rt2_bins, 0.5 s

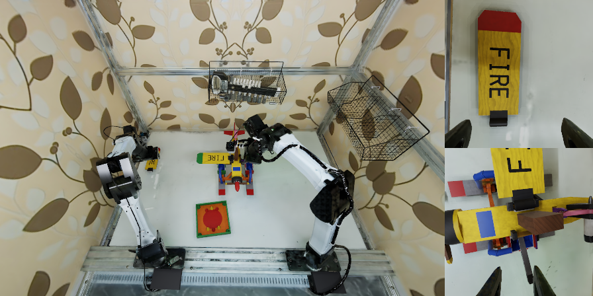R 365 -54 219, 31 26 -91, 95 -13 29, 30. L 459 449 84, 33 -7 -94, 10 -99 11, 88. Camera -124 31 871, 64 3 -77, 2 -100 -2

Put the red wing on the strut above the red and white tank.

0 128 128 128 128 128 128 174 134 134 111 132 128 124 20
